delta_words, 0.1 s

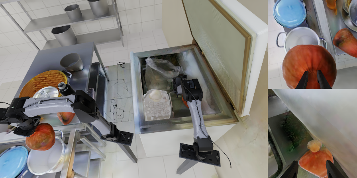R 318 1020 740, 56 60 57, 80 -22 -56, 51. L -618 615 254, -48 87 6, 14 2 99, 18. Camera 1243, -11 80 59, 99 14 0

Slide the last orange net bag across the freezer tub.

R right 7 down 6 near 2 cw 1 tipright 1 close 1 L left 46 down 26 near 19 ccw 3 tipright 1 close 18
